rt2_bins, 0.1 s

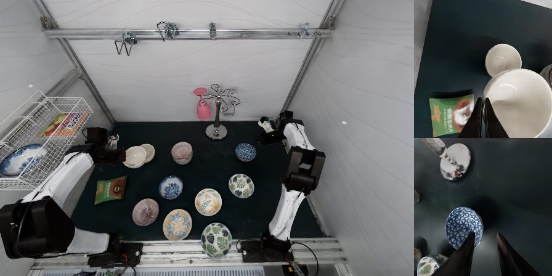R 489 -360 107, 37 40 -84, 34 -90 -29, 39. L 369 343 145, 49 -2 -87, 15 -98 11, 6. Camera -62 -61 798, 64 -1 -76, -1 -100 0

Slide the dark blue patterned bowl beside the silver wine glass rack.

0 128 128 128 128 128 128 145 128 128 128 128 128 128 255
